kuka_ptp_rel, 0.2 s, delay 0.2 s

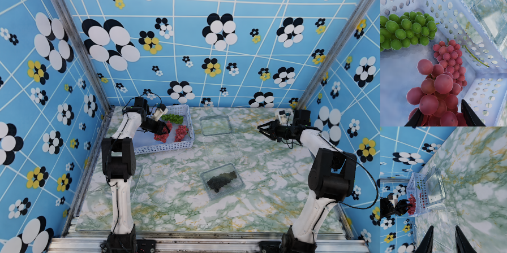R joints -12 117 86 -25 -53 27, 496 -272 130, 50 70 -51, -10 -54 -84, 29. L joints -1 134 115 -53 38 24, 520 202 84, 25 -61 -75, -56 -72 40, 39. Camera -95 73 900, 62 0 -79, 1 -100 1

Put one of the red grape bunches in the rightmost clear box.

R: PTP_REL {A1 0.03, A2 -0.08, A3 -0.16, A4 0.22, A5 0.08, A6 0.09}
R: GRIP(30.0)
L: PTP_REL {A1 0.01, A2 0.22, A3 0.23, A4 -0.13, A5 0.01, A6 0.03}
L: GRIP(34.3)
